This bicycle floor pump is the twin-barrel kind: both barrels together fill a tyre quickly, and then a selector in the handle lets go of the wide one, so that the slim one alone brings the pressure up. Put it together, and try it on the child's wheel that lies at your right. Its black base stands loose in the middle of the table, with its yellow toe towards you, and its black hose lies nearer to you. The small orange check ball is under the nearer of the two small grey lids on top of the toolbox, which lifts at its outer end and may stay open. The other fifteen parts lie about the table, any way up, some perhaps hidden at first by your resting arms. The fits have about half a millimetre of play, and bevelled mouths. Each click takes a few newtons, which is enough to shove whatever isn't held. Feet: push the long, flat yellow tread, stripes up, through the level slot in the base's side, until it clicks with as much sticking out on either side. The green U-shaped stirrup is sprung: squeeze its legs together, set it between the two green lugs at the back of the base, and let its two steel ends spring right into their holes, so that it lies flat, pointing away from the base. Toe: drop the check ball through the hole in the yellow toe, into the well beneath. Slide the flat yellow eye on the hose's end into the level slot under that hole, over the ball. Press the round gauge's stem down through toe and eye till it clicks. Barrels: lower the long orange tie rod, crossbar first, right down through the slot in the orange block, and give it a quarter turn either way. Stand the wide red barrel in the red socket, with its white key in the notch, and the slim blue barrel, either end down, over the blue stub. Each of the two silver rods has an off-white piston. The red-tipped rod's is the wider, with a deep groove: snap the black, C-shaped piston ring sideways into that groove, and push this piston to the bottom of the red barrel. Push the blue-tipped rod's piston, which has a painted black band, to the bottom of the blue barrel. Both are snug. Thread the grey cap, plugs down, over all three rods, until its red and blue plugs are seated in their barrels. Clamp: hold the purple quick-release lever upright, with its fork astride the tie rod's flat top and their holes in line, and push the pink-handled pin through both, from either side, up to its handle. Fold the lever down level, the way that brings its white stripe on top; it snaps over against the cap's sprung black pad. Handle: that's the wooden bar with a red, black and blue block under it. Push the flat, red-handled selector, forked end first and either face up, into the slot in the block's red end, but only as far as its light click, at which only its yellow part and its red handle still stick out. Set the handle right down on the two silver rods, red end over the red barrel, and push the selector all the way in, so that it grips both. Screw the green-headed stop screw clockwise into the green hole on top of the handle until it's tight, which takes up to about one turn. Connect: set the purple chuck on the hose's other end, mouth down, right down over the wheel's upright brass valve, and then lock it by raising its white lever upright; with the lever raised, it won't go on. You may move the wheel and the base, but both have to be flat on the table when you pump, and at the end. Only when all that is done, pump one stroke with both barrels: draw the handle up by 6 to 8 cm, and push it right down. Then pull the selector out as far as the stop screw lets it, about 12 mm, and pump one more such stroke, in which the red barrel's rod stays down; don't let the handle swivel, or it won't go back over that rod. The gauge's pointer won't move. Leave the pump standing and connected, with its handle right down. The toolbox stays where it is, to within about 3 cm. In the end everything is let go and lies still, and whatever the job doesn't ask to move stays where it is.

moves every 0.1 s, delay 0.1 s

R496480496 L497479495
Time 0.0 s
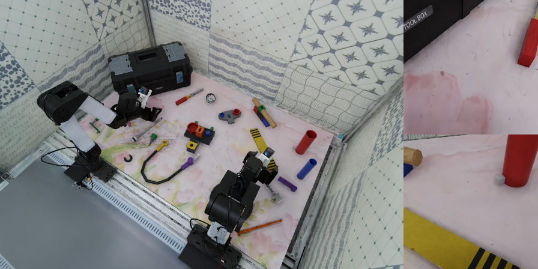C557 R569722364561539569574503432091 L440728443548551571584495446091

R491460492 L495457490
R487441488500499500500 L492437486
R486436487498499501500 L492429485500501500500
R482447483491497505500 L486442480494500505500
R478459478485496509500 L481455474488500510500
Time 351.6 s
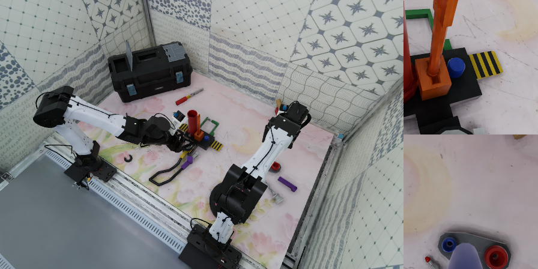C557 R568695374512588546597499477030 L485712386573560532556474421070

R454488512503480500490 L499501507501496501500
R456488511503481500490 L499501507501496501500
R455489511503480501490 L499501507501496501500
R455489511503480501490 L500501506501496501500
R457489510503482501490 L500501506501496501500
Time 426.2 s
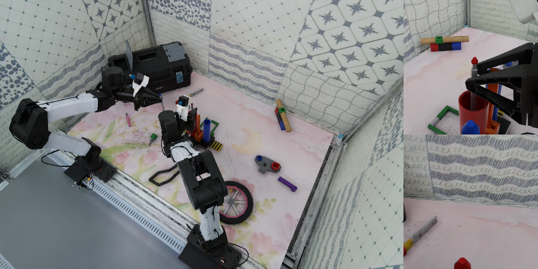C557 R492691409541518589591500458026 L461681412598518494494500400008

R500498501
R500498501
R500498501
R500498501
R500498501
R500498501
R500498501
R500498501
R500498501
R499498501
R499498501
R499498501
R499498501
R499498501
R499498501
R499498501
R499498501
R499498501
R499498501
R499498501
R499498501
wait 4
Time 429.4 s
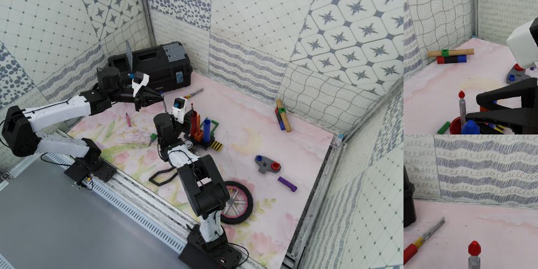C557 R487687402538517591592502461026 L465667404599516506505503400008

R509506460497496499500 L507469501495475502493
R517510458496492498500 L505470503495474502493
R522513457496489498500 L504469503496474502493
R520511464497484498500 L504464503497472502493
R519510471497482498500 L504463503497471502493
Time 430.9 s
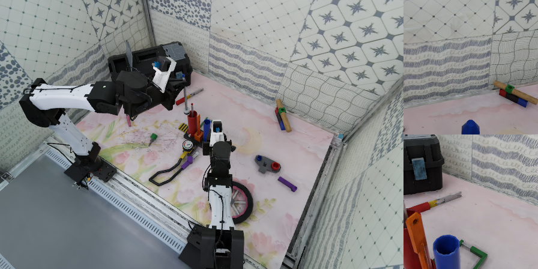C557 R513689379489521597599499511026 L490637389569520570571501430008

R493514498495473499500 L521519504500481499493
R497509499497474500500 L523520503500483498493
R500507499497474500500 L525524506500484498493
R498507498497474500500 L523524507501486498493
R497509497497475500500 L519520509501488498493
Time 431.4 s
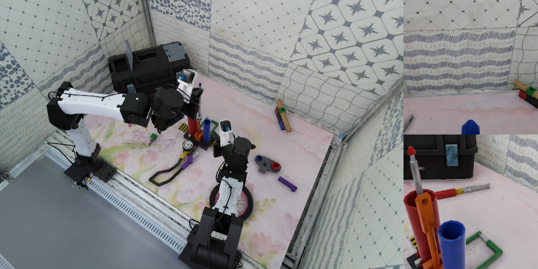C557 R518691381466525591594500535026 L501647390556521580582503442008

R493509494498480500500 L510508508501490497493
R495511494497480501500 L505502513500492495493
R499511494497480501500 L501501516500494495493
R503510496496480502500 L501503518501494496493
R499510494496484502500 L501506513501496498493
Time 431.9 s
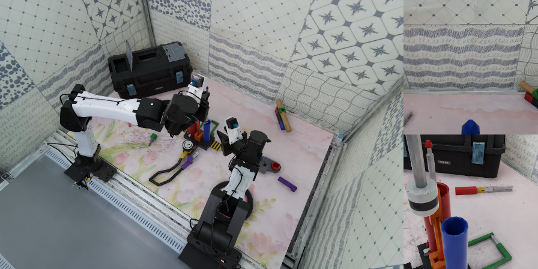C557 R521691382449526582585498553026 L505650394551520584585500448007

R492511492496488503500 L502509509
R489511491496491503500 L502510507
R491511492496494504500 L503511508
R493509494497496503500 L503511508
R495508496497497503500 L503511508
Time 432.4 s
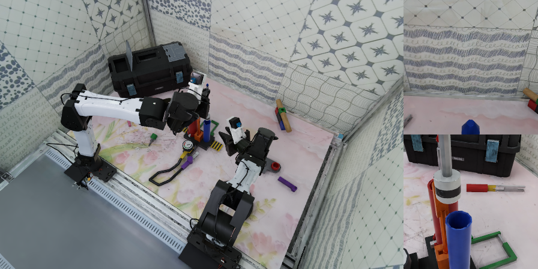C557 R521692381443527578580498560026 L505652397550519584586498449008

R495508496497497503500 L503510507
R495508496497497503500 L502509505
R495508496497497504500 L502508503
R495508496497497504500 L501508501501499503493
R495508496497497504500 L501508501501499503493
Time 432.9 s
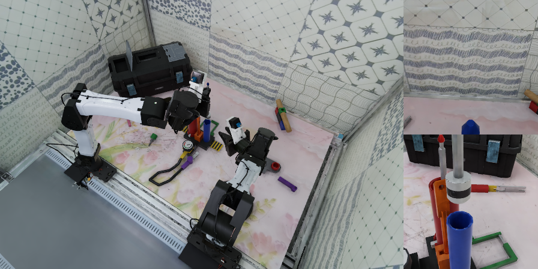C557 R521692381443527578580498560026 L506653398551518584586498449008

R495509496497497503500 L501508501501499503493
R495509496496497503500 L501508501501499503493
R495509496496497503500 L501508501501499503493
R495509497496497504500 L501508501501499503493
R495508497497498504500 L501508501501499503493
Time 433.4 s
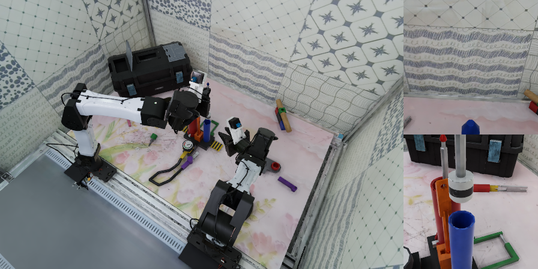C557 R521692381442527577580498560026 L506653398551518584586498449008

R495507497497498503500 L501507501
R496507497497498503500 L500506501
R496507497497498503500 L499503501
R496507497497498503500 L498500501
R496507497497498503500 L498499501
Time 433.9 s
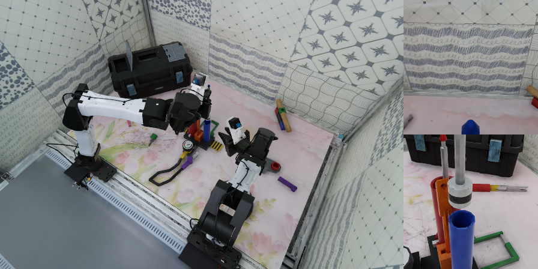C557 R521692381442527577580498560026 L507655398550519584586500449008

R496507497497498503500 L498499501
R496507497497498503500 L498499501
R496507497497498503500 L498499501
R497506497497498503500 L498499501
R498505498498499502500 L498499501
R499503499
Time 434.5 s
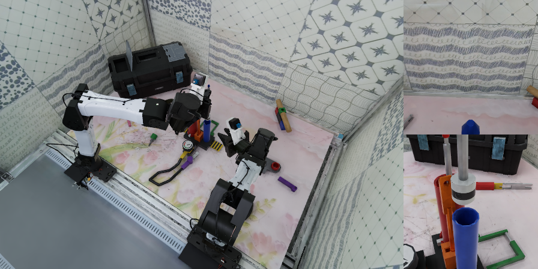C557 R520694380441527576579501561026 L506655398550519585586501449008

R499501499
hold
hold
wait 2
L500504501
L500508502
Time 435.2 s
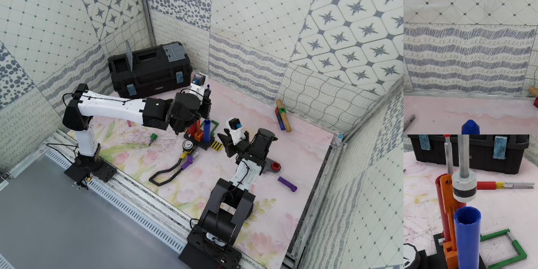C557 R520694380440527576579502562026 L506655399549519585586501450008

L500511502
L500508502501500499493
L501503501
L501500501
L501499501500500497493
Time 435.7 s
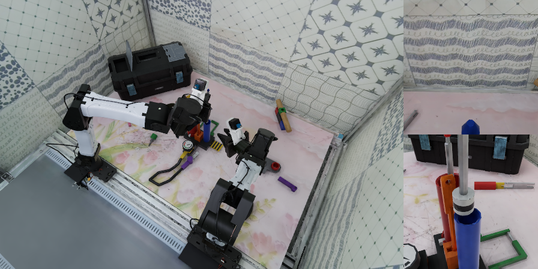C557 R520694380440527576579502562026 L506661399549520585586504450008

L500501501
L500503500
hold
hold
hold
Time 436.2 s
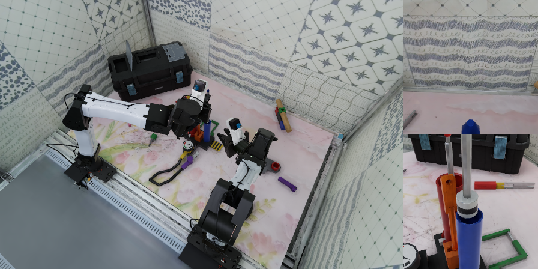C557 R520694380440527575579502562026 L506662399548518586587502451008

hold
hold
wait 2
L501502500
L502504500
L502507500
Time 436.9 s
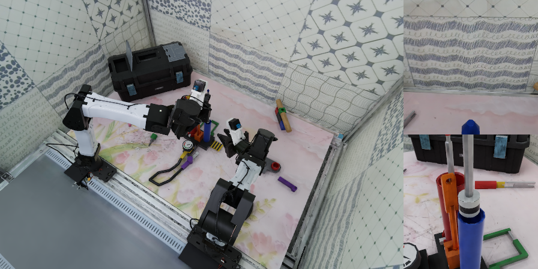C557 R520694380440527575579502562026 L506662399548518586587501451008

L502509500
L502511499
L502505500
L501503500
L501503500
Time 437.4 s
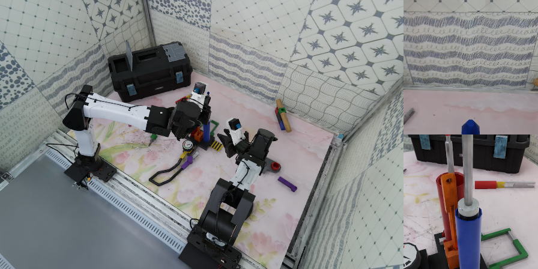C557 R520694380440527575579502562026 L506664399549518585587501450008

L501503501
L501503501
L501503500
L500503500
L500503501
L501503501
L500503500
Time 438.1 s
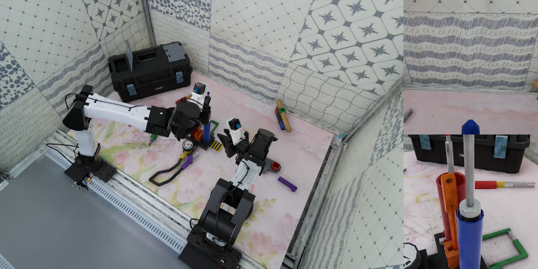C557 R520694380440527575579502562026 L506664399549518585587501450008

L500503500
L500503500
L500503501
L501503500
L500503501
L500503501
L500503501
L500503500
L500503500
L500503500
L500503501
L500503500
L500503500
L500503500
L500503501
L500503501
L501507500500501503493
L501512500500501504493
L501517500500501506493
L501522500500502508493
L501519500500502507493
L501517500500501506493
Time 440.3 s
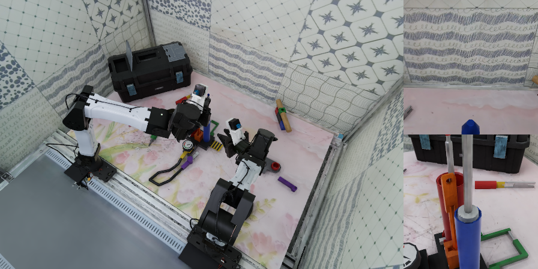C557 R520694380440527575579502562026 L506667399550519584586502449007

L501517500501500506493
L501519500501500506493
L501521500501500506493
L501522500501500506494
L501522500501500506493
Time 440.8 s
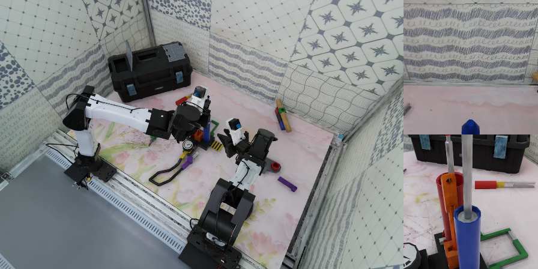C557 R520694380440527575579502562026 L506670399550519584586502449007

L501521500501500506493
L501518500501500506493
L502516500501500507493
L502515500501500507493
L502515500501500507493
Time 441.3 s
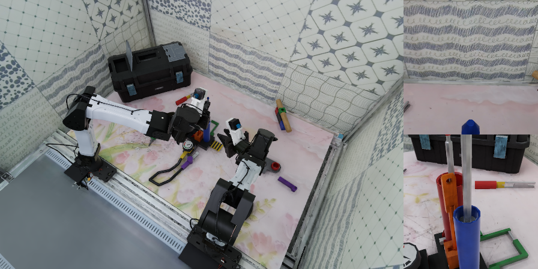C557 R520694380440527575579502562026 L506671399550519584586502449007

L502515500501500507493
L502515500501500507493
L502515500501500507493
L501514500501500506494
L501511501501500506494
L500509501501500505494
L499508500501500505494
L499508500501500505494
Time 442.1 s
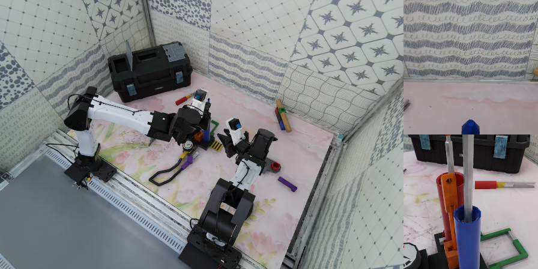C557 R520694380440527575579502562026 L507673399550520584586503449007

L499508500501500505494
L499508500501500505494
L499508501501500505494
L499508500501500505494
L500507500501500504494
L500507500501500504494
L500507500501500504494
L499506501501500504494
L499506500501500504494
L499505500501500504494
L499506500501500504494
L499505501501500504494
L499505501501500504494
L499514501500500502494
L498524501500499500494
L498532501
L499535501
L499532501
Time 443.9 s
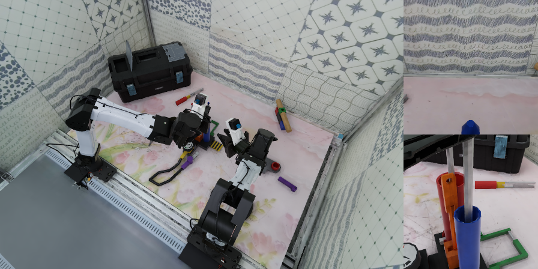C557 R520694380440527575579502562026 L507681399550520584586503449007

L499529501
L498526501
L498523502500499501493
L497517502
L497513502500499502493
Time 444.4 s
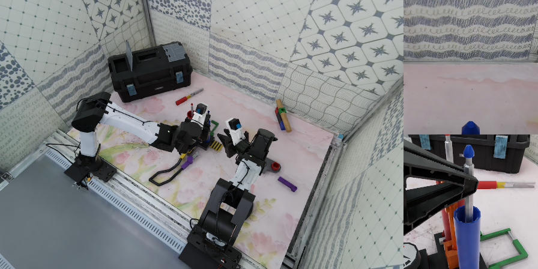C557 R520694380440527575579502562026 L507691399550521584586503448008

L497512502
L497515502500499503493
L497513502
L496514502500500503493
L496517502500500504493
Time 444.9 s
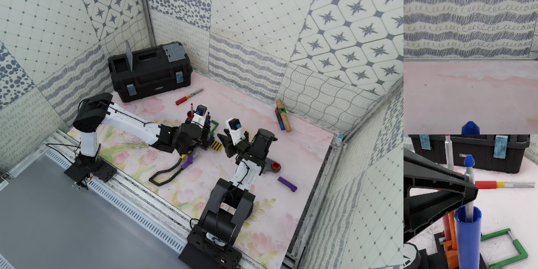C557 R520694380440527575579502562026 L507692399550521584586503448007

L496520501500500505493
L497522501500500505493
L497521501500500505493
L498521501500501506493
L498521501500501506493
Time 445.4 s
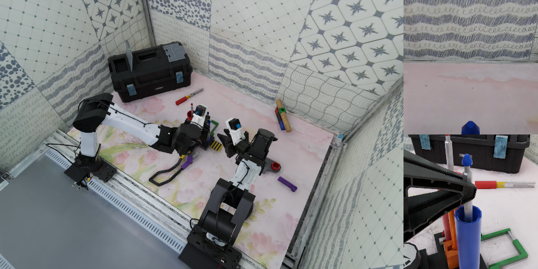C557 R520694380440527575579502562026 L506692399550520585586502449007

L498521501500501506493
L498521502500501506493
L498521501499501506493
L498521501499501506494
L498521501499501506494
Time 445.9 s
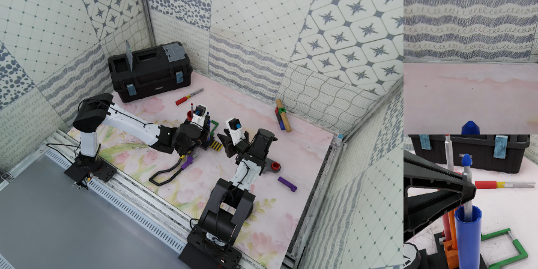C557 R520694380440527575579502562026 L506692399550519585586502449007

L499510500500500503494
L500499499500500499494
L500500499500500500520
L500501499500500500520
L500500499500500500516
L502489499500500494500
L503479499499500490500
L504477499499500488500
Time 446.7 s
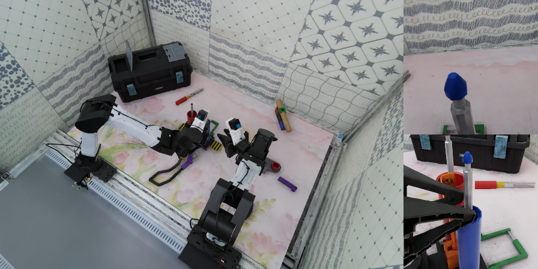C557 R520694380440527575579502562026 L505698399548524585585513449025

L504476499499499488500
L505476499499499487500
L505476499499499487500
L505476499499499487500
L505476499499499487500
L505476499499499487500
L505476500499499487500
L504477500499499488500
L503480501499499490500
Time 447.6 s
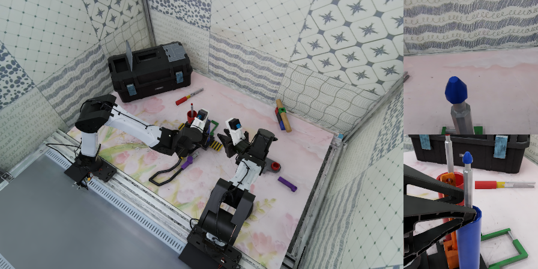C557 R520694380440527575579502562026 L505697399548522585585510449025

L502481501499499491500
L502482501499499492500
L502482500499499492500
L502482500499499492500
L502482500499499492500
L502482501499499492500
L502482501499499492500
L502482501499499492500
L502483500499499492500
L502483500499499493500
L501484500499500493500
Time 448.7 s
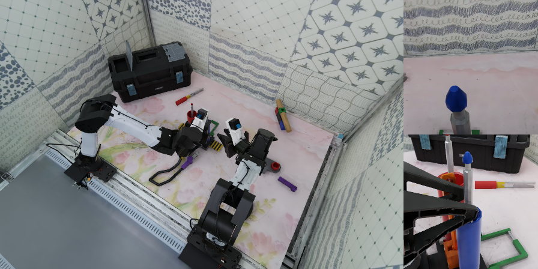C557 R520694380440527575579502562026 L506696399549522585585508449025

L500486501499499495500
L500488501499500495500
L500488500499500495500
L499488500500500496500
L500488500500500496500
R510504498494505500529 L492485488500500496500
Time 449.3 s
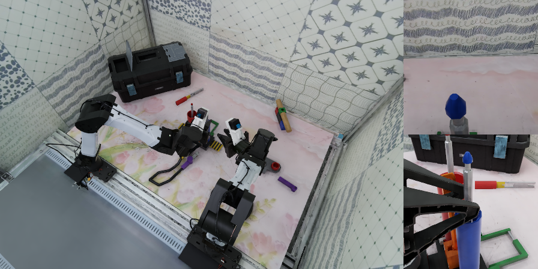C557 R520694380440527575579502562026 L506696399549521585586507449025

R521508496487510499529 L485483475499500496500
R529511494482514498516 L477480467496501494528
R535509495480516497500 L471480463493503492528
R535511493478517496500 L470484476488504490515
R535514491476517497500 L472487487485505489500
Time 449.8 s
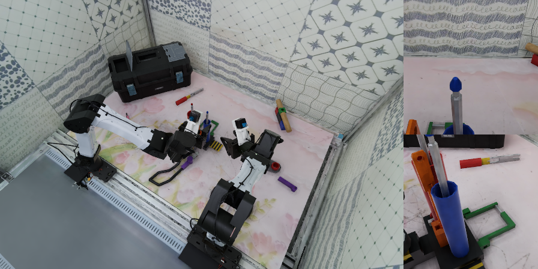C557 R529697378451541577586512549055 L500688387554521581584495445053

R535517490475517497500 L477489495482506488500
R536519490474517498500 L481492495481508487500
R536523489473517499500 L484494495480510487500
R536525488473518499500 L484495494479511487500
R536524487473518499500 L485494494479511487500
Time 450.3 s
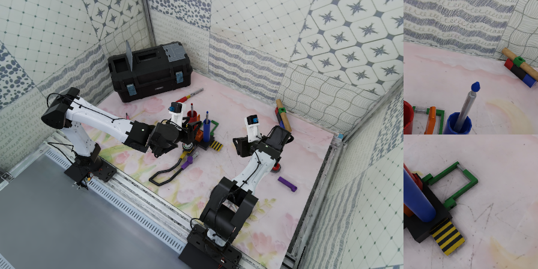C557 R542700376468562571595518527055 L492680386564526572576467444053

R536522487473519499500 L486493492479511486500
R537520488473519499500 L487494491479512486500
R537520486473519499500 L487495491479512487500
R537521485473519500500 L487494491479512487500
R537521484472520500500 L487492490479513486500
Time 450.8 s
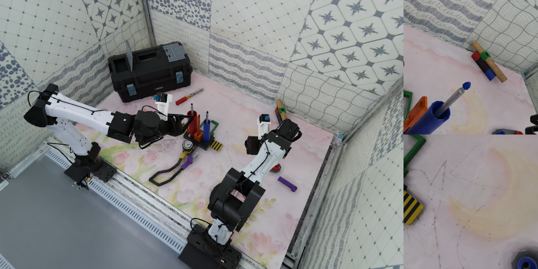C557 R555705373482581556598520502055 L486674385577527558560439448053

R536521483472520500500 L487493489479513486500
R535520482472519499500 L487493488479513486500
R534519481473519499500 L488492488479513486500
R535519480472520499500 L488491487479513486500
R534519479472520499500 L488490488480513485500
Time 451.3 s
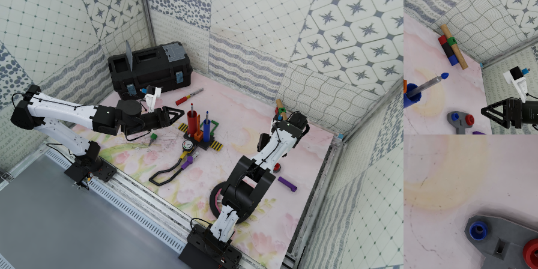C557 R568710370494594534596515476055 L480668384588522542540418460053

R534519478472520499500 L488490487480514485500
R532519477472519499500 L488489487480514485500
R529517477474518499500 L490487487481513485500
R522514479478515500500 L494488487484511487500
R512511481483510501500 L494488487485511487500
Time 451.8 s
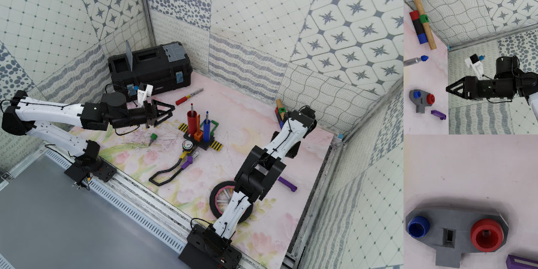C557 R581714368501599511589504454055 L474663383594515529522405477053

R504508483488506501500 L494490488486510488500
R501506487491503501500 L492489490487510488500
R501506490493502501500 L495490491490508490500
R502506492494502500500 L496491491492508491500
R502506493495502500500 L497492491492507492500
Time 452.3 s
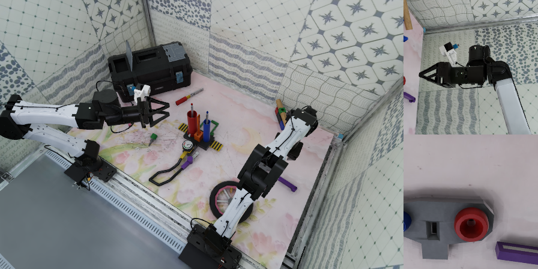C557 R581715365500600504587502451055 L472660381597507521510401489053

R502505494495502500500 L495492492492507492500
R502506494495502500500 L494490493492507491500
R502505494495502500500 L494490493492507491500
R502506494495501500500 L496493493494506493500
R502506494495501500500 L498495493496505495500
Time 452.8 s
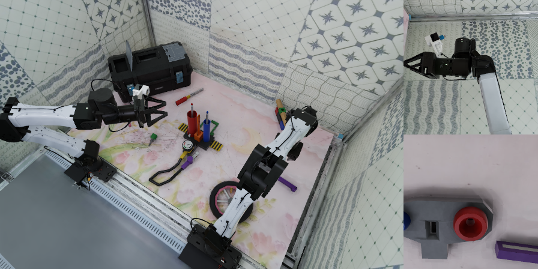C557 R581715365500600504587502451055 L470658381598502517502400498053

R502506494495501500500 L499497493498504496500
R502505494495501500500 L500498495499504497500
R502506494495501500500 L500498495499504497500
R502505495496501501500 L499498495500504497500
R502505496497501501500 L499498495500503498500
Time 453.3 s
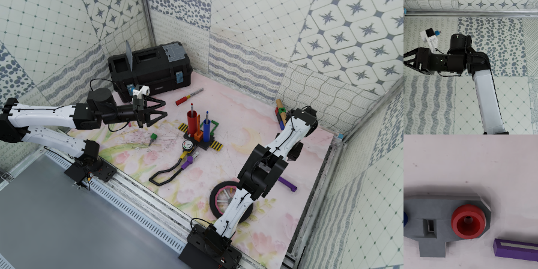C557 R581715364501600503587501451055 L470658380599501516501400500053

R502505497497501501500 L499498495500503498500
R502505497497501500500 L499499496500503498500
R502505497497501500500 L499499496500503498500
R502505497497501500500 L499498496500503498500
R502505497497501500500 L499498496500503498500
R502505497497501501500 L499499496500503498500
R501505498 L499499496500502498500
R501503498 L499499496500502498500
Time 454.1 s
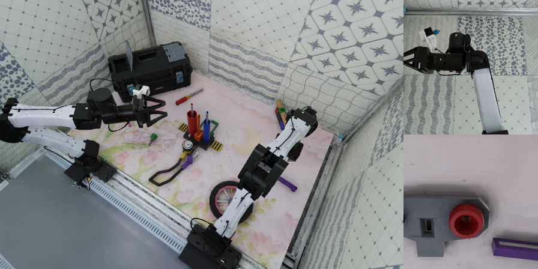C557 R582716364500600501587500450055 L470658380599501515501400500053

R500501498 L499498496500502498500
L499498496500503498500
L499499496500503498500
L499499495500503498500
L499499496500502498500
L499498496500502498500
L499499496500502498500
L499499496500503498500
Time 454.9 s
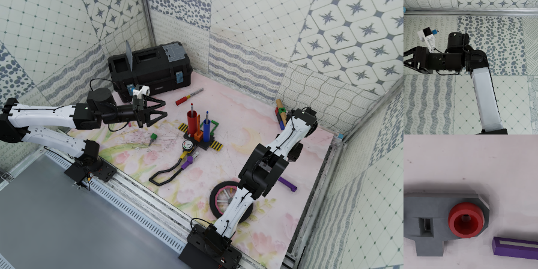C557 R581716364500600500586500450055 L470658380599501515501400500053

L499499496500503498500
L499499496500503498500
L499498496500502498500
L499499496500502498500
L499498496500502498500
R501515500 L499499496500503498500
R501528500 L499499496500503498500
R500537500 L499499496500503498500
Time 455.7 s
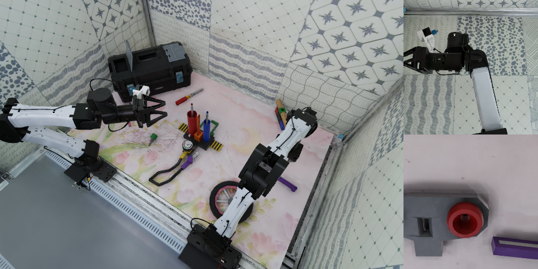C557 R582719363500600500586500450055 L470658380599501515501400500053

R500534501 L499499496500502498500
R503528504 L499499496500502498500
R503524505502500498500 L499498496500502498500
R502522504 L499499496500503498500
R501520503 L499499496500503498500
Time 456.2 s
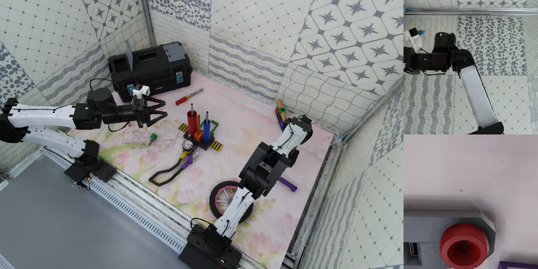C557 R581729363499600499586500449055 L470658380599501515501400500053

R500518502 L499499495500503498500
R500515502 L499499496500502498500
R499515501 L499498496500502498500
R498515501 L499499496500502498500
R498516500 L499499496500502498500
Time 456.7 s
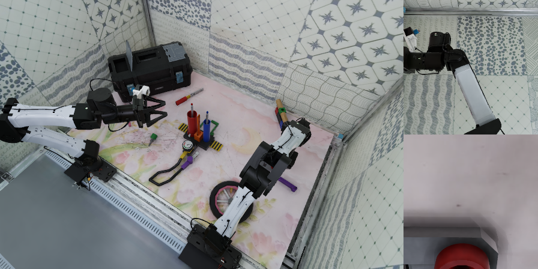C557 R582733364500600500586500449055 L470658380599501515501400500053

R498514500 L499499496500503498500
R498511500 L499499496500503498500
R497508500 L499499495500503498500
R497506499 L499499496500502498500
R497506498 L499499496500502498500
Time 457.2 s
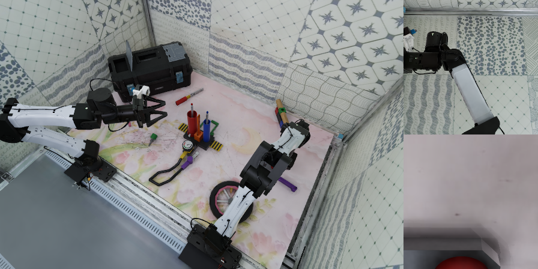C557 R582735364500600500586500449055 L470658380599501515501400500053

R497506498 L499499496500502498500
R496506498 L499499496500502498500
R496506498 L499499496500503498500
R496506498 L500498497500502498500
R497506499 L500498496500502498500
R497505499 L500498496
